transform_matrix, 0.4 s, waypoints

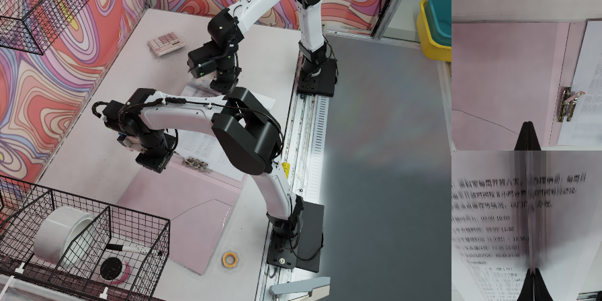R 257 -62 77, -4 -2 -100, -17 -98 3, 2. L 361 238 96, -2 0 -100, -18 -98 0, 0. Camera 101 560 810, 13 -49 -86, -97 -25 0
right matrix: 0.985 -0.171 -0.038 0.257 -0.172 -0.985 -0.020 -0.062 -0.034 0.026 -0.999 0.077; gripper: 0.002
left matrix: 0.984 -0.177 -0.018 0.361 -0.178 -0.984 -0.001 0.238 -0.017 0.005 -1.000 0.096; gripper: 0.000

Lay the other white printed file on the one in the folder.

right matrix: 0.987 -0.162 -0.020 0.258 -0.162 -0.987 -0.002 -0.061 -0.019 0.005 -1.000 0.081; gripper: 0.000
left matrix: 0.985 -0.174 -0.016 0.361 -0.174 -0.985 -0.001 0.238 -0.016 0.004 -1.000 0.096
